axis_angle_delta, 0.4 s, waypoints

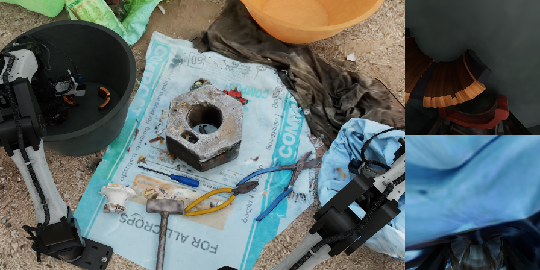R 369 -490 31, 4 -4 -100, 93 -37 5, 64. L 343 456 27, -3 -3 -100, -69 -72 4, 65. Camera -134 -162 1051, 46 15 -87, 32 -95 0

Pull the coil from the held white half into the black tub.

right position: -0.6 0.4 -0.9; rotation: 0.70 0.71 0.01 2.1; gripper: 7.7
left position: -1.6 -1.0 -0.3; rotation: -0.64 0.77 0.02 5.2; gripper: 8.1
